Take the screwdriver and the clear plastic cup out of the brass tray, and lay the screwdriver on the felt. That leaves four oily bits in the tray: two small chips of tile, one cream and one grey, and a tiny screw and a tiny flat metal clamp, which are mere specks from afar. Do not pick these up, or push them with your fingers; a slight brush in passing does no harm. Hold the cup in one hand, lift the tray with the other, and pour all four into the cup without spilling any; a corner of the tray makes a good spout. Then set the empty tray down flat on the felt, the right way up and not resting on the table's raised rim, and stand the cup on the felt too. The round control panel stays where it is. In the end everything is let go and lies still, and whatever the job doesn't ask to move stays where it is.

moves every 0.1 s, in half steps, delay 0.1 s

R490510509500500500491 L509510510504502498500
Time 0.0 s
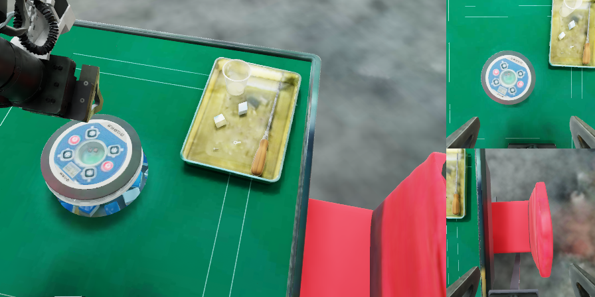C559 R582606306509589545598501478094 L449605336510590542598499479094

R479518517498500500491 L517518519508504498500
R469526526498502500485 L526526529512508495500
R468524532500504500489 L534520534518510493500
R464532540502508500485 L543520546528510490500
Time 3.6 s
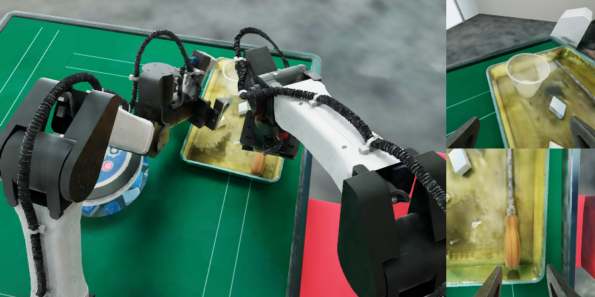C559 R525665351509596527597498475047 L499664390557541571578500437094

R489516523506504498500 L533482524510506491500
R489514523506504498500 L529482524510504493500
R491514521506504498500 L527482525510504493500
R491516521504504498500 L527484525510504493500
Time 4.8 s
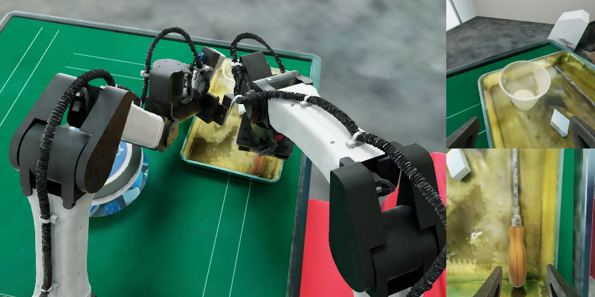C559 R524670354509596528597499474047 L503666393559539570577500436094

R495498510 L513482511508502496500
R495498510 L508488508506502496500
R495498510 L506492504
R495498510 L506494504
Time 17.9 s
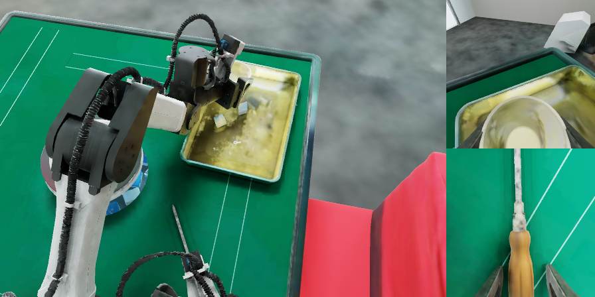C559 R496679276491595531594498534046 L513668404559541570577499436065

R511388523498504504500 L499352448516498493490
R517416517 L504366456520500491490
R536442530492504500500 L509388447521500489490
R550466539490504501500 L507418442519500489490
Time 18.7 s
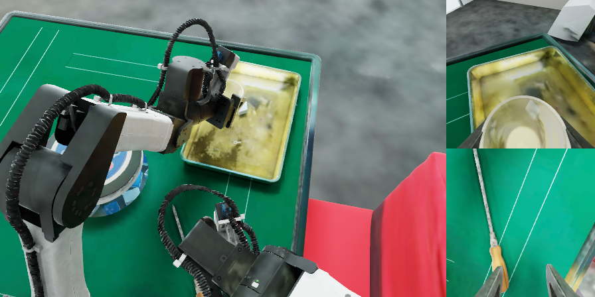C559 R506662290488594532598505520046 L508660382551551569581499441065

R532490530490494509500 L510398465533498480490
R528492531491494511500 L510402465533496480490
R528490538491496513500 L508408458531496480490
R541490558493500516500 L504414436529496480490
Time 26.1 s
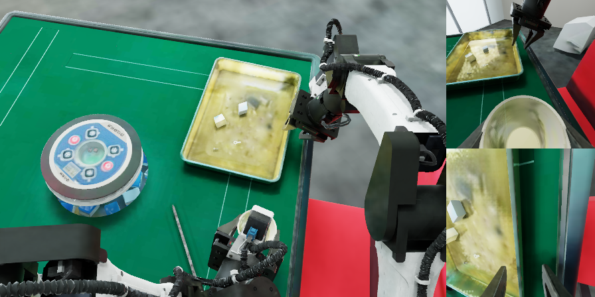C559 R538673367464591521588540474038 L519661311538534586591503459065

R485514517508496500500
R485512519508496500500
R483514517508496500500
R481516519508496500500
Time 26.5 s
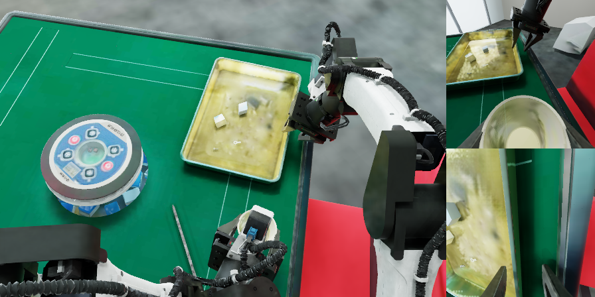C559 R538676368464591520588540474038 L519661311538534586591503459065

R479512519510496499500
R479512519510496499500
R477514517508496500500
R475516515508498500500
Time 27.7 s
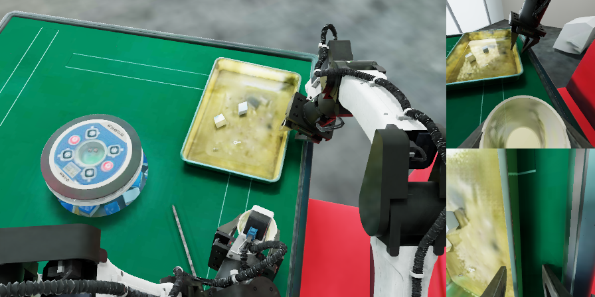C559 R537678370464591523587541474038 L519661311538534586591503459065

R492504496
R482502499500498500489
R474504501500498500489
R474504501500498500468
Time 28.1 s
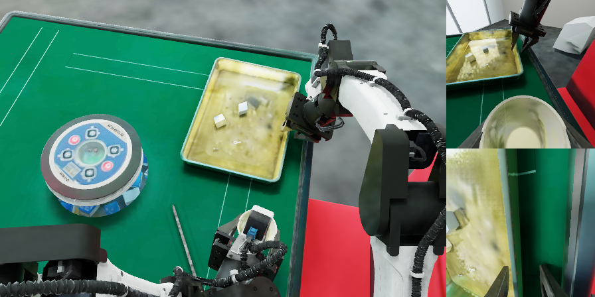C559 R537678370464591523587541474030 L519661311538534586591503459065

R480502501500498500473
R484504499500498498491
R490508497
R490508497
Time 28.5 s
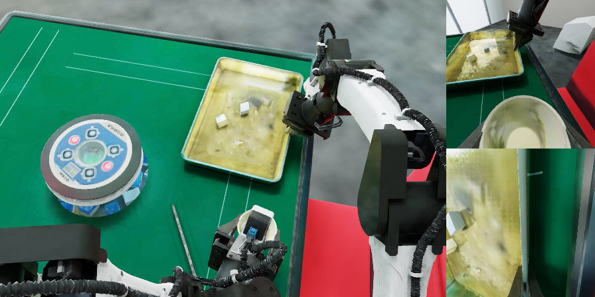C559 R536678371463590523587542474003 L519661311538534586591503459065

R490508497
R490500497
R488494497
R490478499
R492460500502500498499
R494436504512498495499
R496414508524496495499
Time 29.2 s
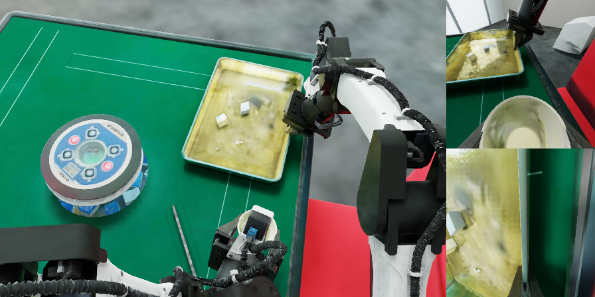C559 R536677371464591522587541474003 L519661311538534586591503459065

R499388514536494494499
R503362518548492491499
R502346532556488493499
R495356546556488499499
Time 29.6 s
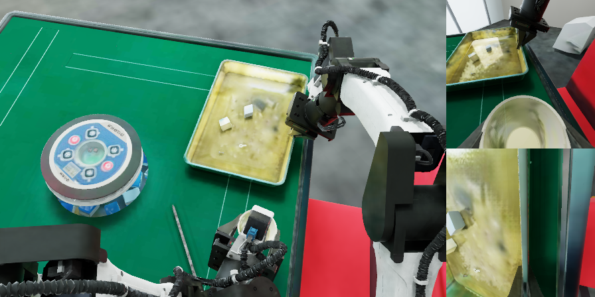C559 R538675368468592522589538473003 L519661311538534586591503459065

R493354556560486501499
R493362550558484499499
R492360544556482499499
R488358541556480499499
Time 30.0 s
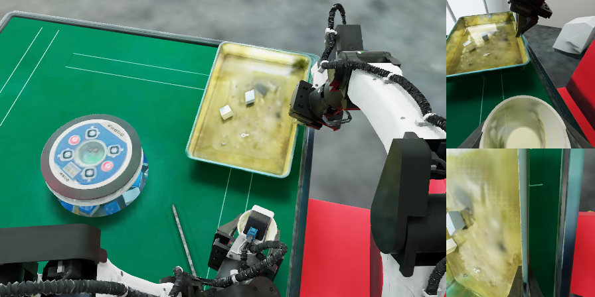C559 R539665370469589532591538482003 L519661311538534586591503459065

R486356541556482499499
R484358539556482501499
R482362537554482501499
R480364533554480503498
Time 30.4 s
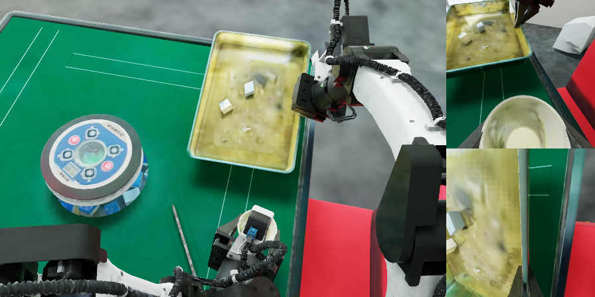C559 R539659371469587537592538489003 L519661311538534586591503459065

R478364531554478503499
R471362528554476505498
R468358528554476505499
R461356524554472507499
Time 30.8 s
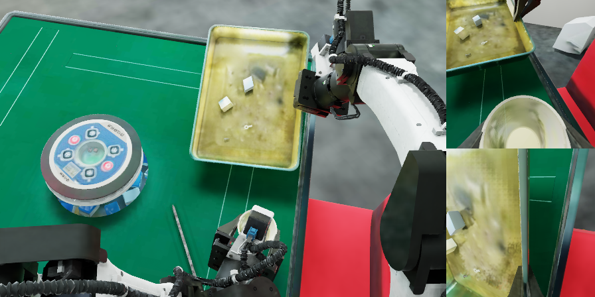C559 R539655371468585542593536498003 L519661311538534586591503459065

R457356522555470509499
R453356517555464511498
R449356513555462511499
R440356505555454509498
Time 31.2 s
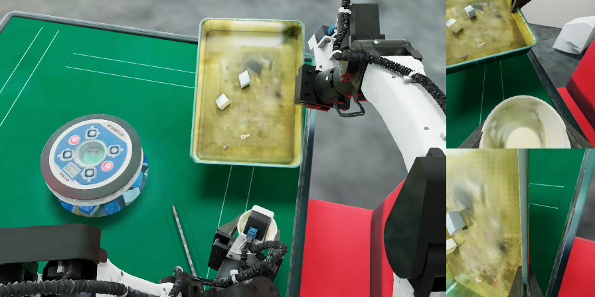C559 R537649371464582544593536509003 L519661311538534586591503459065

R448366507551462509499
R440366501548456507499
R434354494546452501499
R438358495544458502499
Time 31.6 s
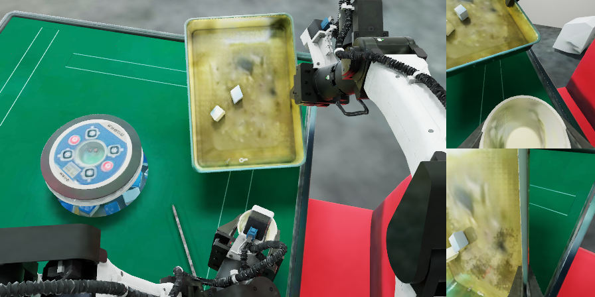C559 R534646371458579544591535524003 L519661311538534586591503459065

R446364499540468506499
R446366493538464504499
R443360483538458496499
R447362489540464498498
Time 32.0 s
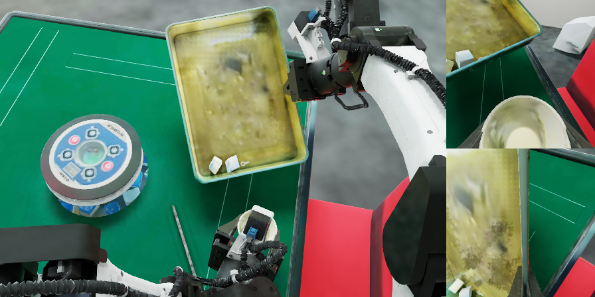C559 R530640370455579543588530538003 L519661311538534586591503459065

R439366483540460494499
R442382473535458490498
R442370469537454484499
R442368473543454482499 L498500502
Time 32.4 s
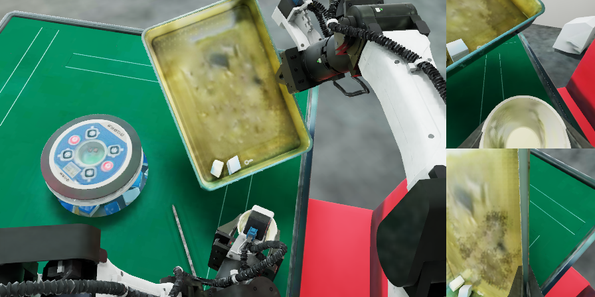C559 R526632368453578542583522552003 L519661311538534586591503459065

R446382473543454480499 L498502506
R452404471539456478499 L497502512
R458412472537460478498 L497504516
R467424482533470486499 L495506514
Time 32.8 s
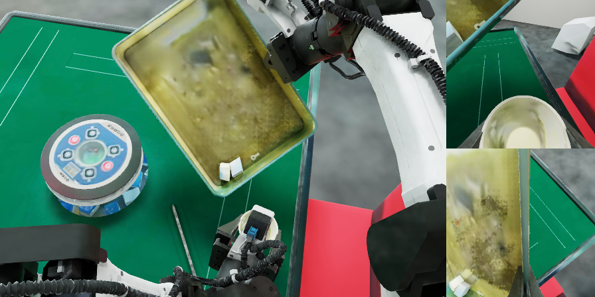C559 R519618365453577543570502572003 L520660311539534586591501458065

R469430486532472490499 L493508516
R471434488532474490499 L493512518502500506490
R471430488532476494499 L491512519502500506490
R469424490534478496498 L493512516502500506490
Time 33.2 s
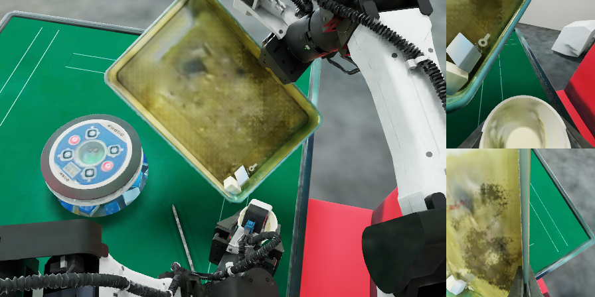C559 R517616363454578542561493579003 L520660313539534586591499459065

R469422490532480498498 L493510512502502506490
R471418490534480498499 L495510512502502506490
R473414489534482500498 L493510512500502508490
R473410487534482502498 L495510512500502508490
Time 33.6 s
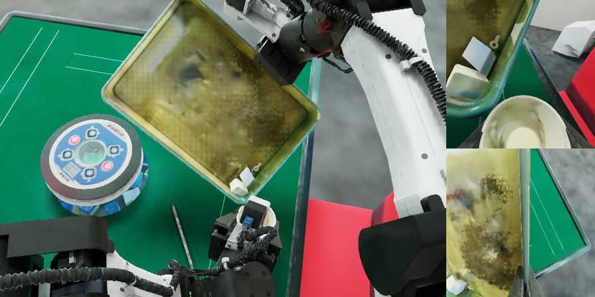C559 R515615362455579542554487583003 L519661315539533586591499459065

R475408487534482502499 L494508508500500508490
R475406487536484504499 L496508506502500506490
R477406487534486504499 L496508504502500506490
R479408489532490506498 L496508504502500506490
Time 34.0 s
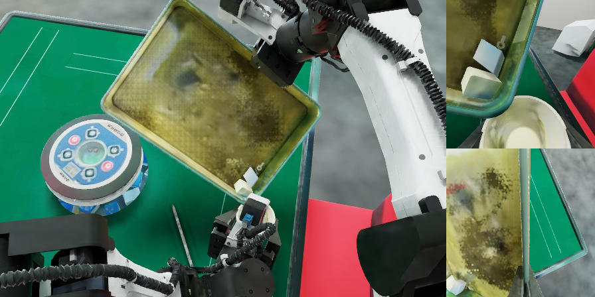C559 R514615362455579541549483586003 L519661316538534586591500459065

R481408489531492508499 L494506504502500506490
R483406489531492508499 L494506504502500506490
R483406491531494508498 L494506504502500506490
R483406491531494508499 L494506504502500508490
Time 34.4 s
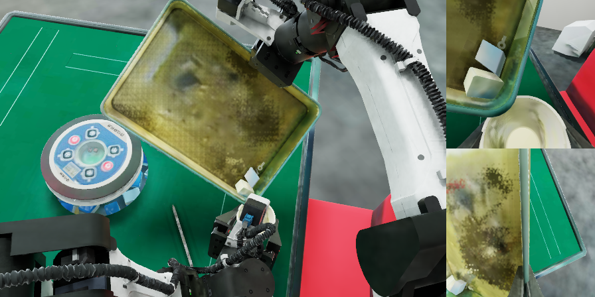C559 R513615361455579541547482586003 L519661316539534586591499459065

R483408489531494508499 L494508504502500508490
R483408489529494510499 L494508504500500508490
R483406489529494510498 L494508504500500506490
R483406489529494510498 L494508504500500506490
R483406489531494510498 L494508504500500506490
R483406489529494510498 L494508504500500506490
R483408489529494510498 L494508504502500506490
R483408489529494510498 L494506504502500506490
R483406489529494510499 L494506502500500506490
R483408489529494510498 L496504502
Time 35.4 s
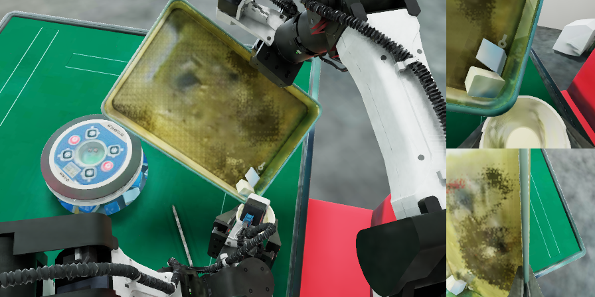C559 R513615362455579541547482586003 L519662316538534586591501459065

R483408489529494510498 L496504502
R483408489529494510498 L496504502
R483406489529494510498 L496504502
R483408489529494510499 L496504502
R483410491529494510498 L496504500
R484418493527494509499
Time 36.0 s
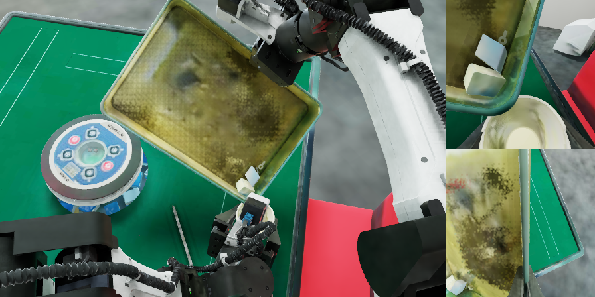C559 R513614361455579542547481586003 L519662316538534586591501459065

R484424495527494509499
R484426495525494509499
R484426495525494509498
R484426495525494509499
R484424497527494509498
R482424501527494509498
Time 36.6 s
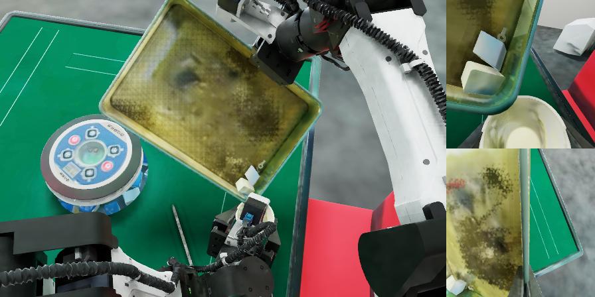C559 R513613361455578543547480586003 L519662316538534586591501459065

R484428501527494509499
R488438501527496509498
R490444497527496509499
R493450490529496510498
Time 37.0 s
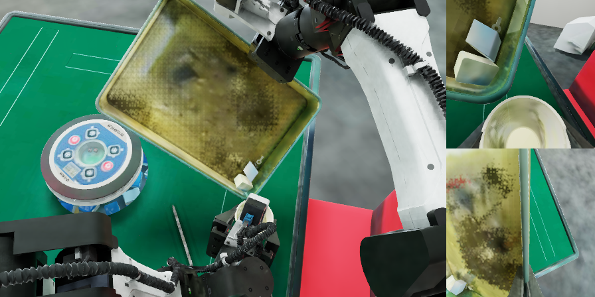C559 R513611361454576545546477586003 L518662316538535586591502459065

R493454486527496509499
R493456490527496509499
R492452498527496509498
R490452499527496509499
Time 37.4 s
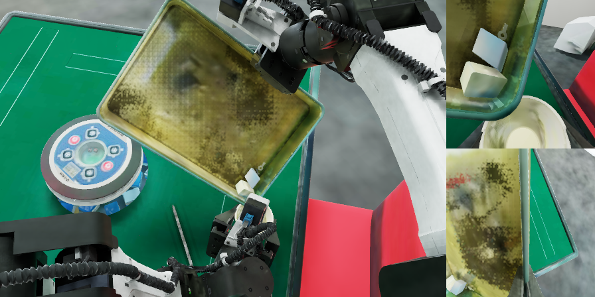C559 R513611357453574548546475585003 L518662316538535586591502459065

R492452496527496509499
R492452494525496509498
R492450494523496509499
R490448501523496509499
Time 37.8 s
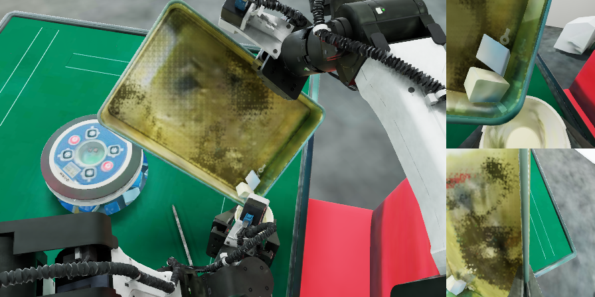C559 R514611356453573550546473584003 L518662316538535586591502459065

R490452503520496507499
R490456503518496507499
R490458503518496507499
R490458503518496507498
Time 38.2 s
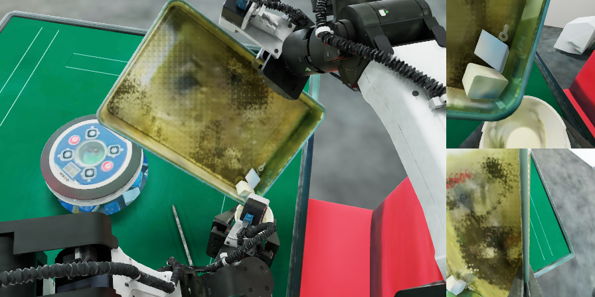C559 R514610355452572551547471584003 L518662316538535586591502459065

R490458503518496507499
R490458503518496507499
R490458503518496507499
R490460503516496507499
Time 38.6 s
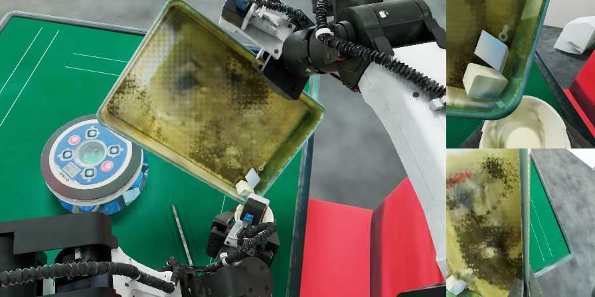C559 R514609355452571552546470583003 L518662316538535586591502459065

R490466505514496507499
R490472505512496505498
R490472505510496505499
R490472505510498505499
R490472505510498505499
R490472505510498505499
R490472503510498505499
R490472505510498505499
R492472504510498505498
R492472504510498505499
R492472504510498505499
R492472504510498505499
R492472504510498505498
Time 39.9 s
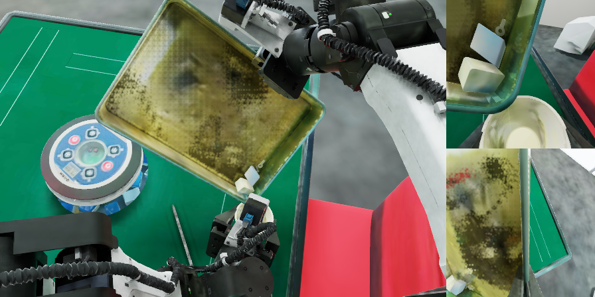C559 R513608355452570553546469583003 L518662316538535586591502459065

R492474502510498505499
R494478502508498506499
R496486500504498504499
hold
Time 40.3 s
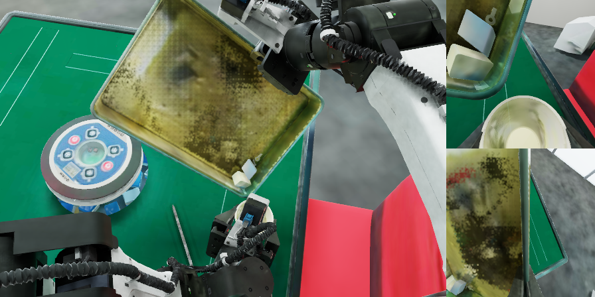C559 R513605356450566555546466582003 L518662316538535586591502459065

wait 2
R502504502
R502502504500502500499
R500502506502502500499
R502502508504502500498
R504502506506502502499
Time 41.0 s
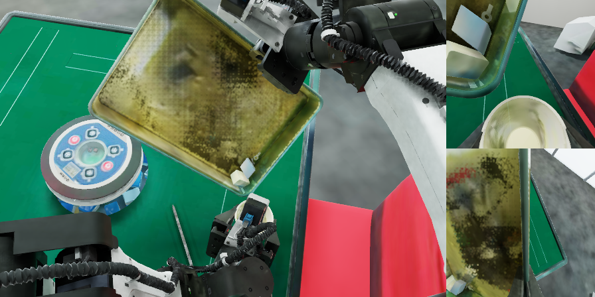C559 R512604356449566555546466582003 L518662316538535586591502459065

R508508504508502502499
R512512497508502502499
R516512497510502501499
R520510497514502503499
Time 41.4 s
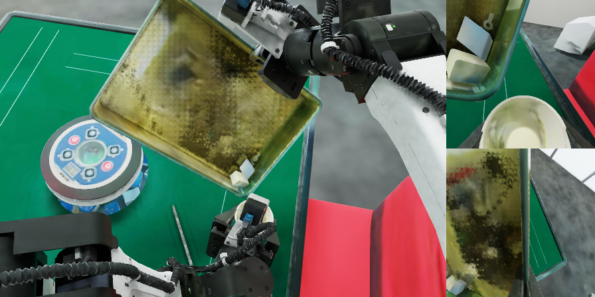C559 R512606355448564557546465582003 L518662316538535586591502459065

R520506497516500503499
R520500497516500503499
R520490499518502503499
R520486499518504503499
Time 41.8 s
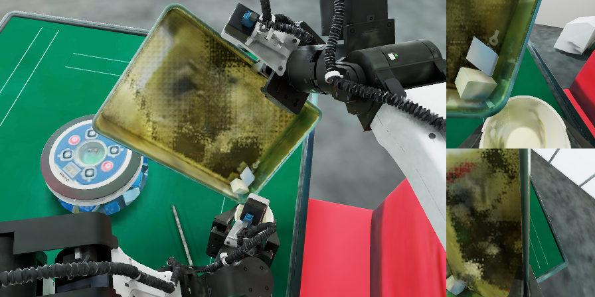C559 R513608352447561559545462581003 L518662316538535586591502459065

R518484497518504501499
R518486497516504501499
R518488497516504501499
R518490497516504501499
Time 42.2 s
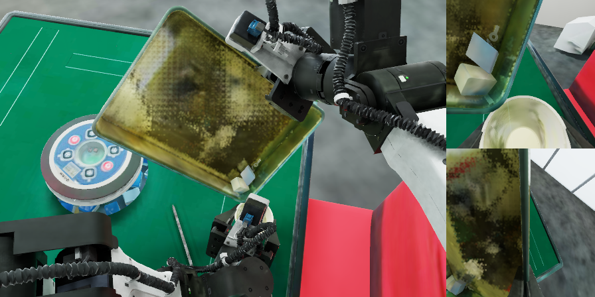C559 R514606349446556563546457578003 L518662316538535586591502459065

R518490497516504501499
R518488497516504501499
R518486497518504501499
R518486497518504501499
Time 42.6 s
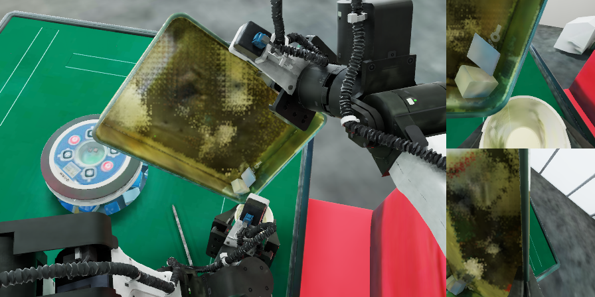C559 R515604346445552565546454576003 L518662316538535586591502459065

R518488497518504503499
R518488497518504503499
R518488499518504503499
R518488499518506501499
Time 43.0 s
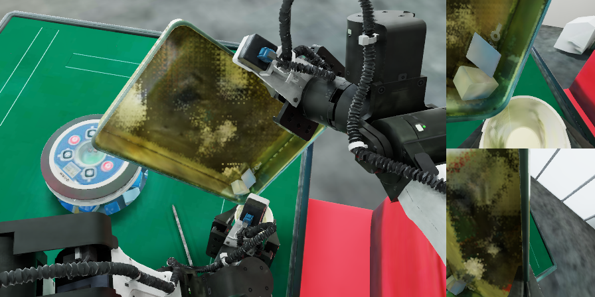C559 R515603342444547568547450573003 L518662316538535586591502459065

R518486501518506501499
R520488501518506501499
R520488501518506501498
R520488499518506501499
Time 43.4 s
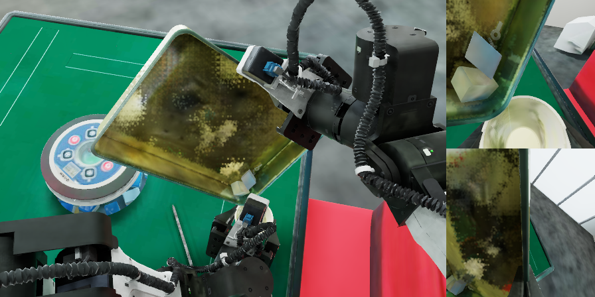C559 R516602340443543570547447571003 L518662316538535586591502459065

R520488499518506501499
R520486499520506503499
R520486501520508503499
R520486501520508503499
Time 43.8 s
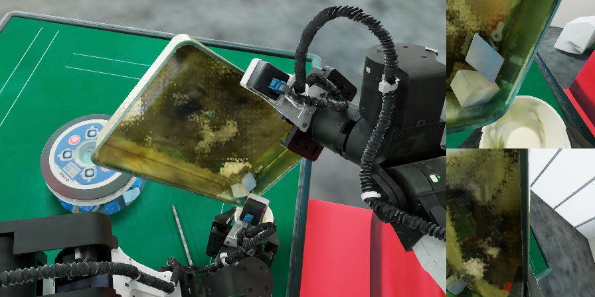C559 R516601336442538572548444568003 L518662316538535586591502459065

R520486503520508501499
R520488503520508503499
R520488503520508503499
R520488503520508503499
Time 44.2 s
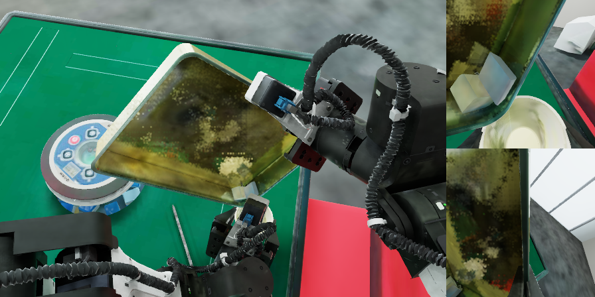C559 R517601333441533574548441565003 L518662316538535586591502459065

R520488503518508501499
R520490503518510501499
R522490501518510501499
R522492499518510503499
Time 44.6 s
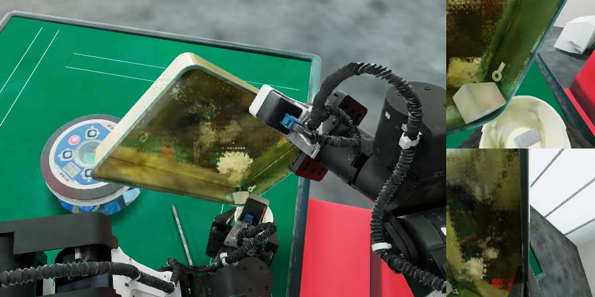C559 R517599329440527576549437561003 L518662316537535586591503459065

R522492499518510501499
R522492501516510501499
R520494507514510501499
R521496509512510501499
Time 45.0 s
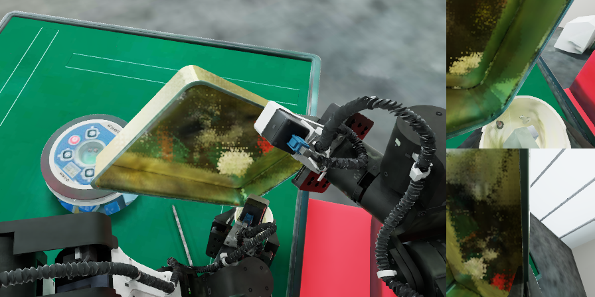C559 R518598326440521577550434557003 L518662316537535586591503459065

R521502509508510500499
R523506509506510500499
R522504507506512500499
R523506511506512500499
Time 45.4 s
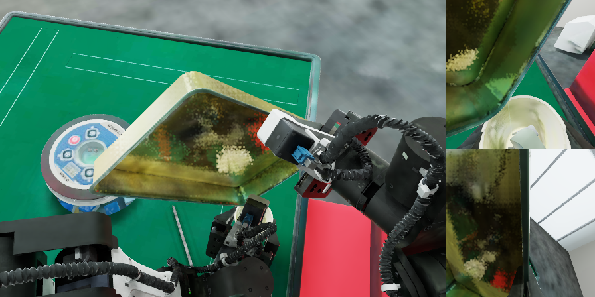C559 R518597324439518577550433555003 L518663316537535586591503459065

R521508517504512500499
R519508521504512500499
R519508523502512500499
R519508523502512500499
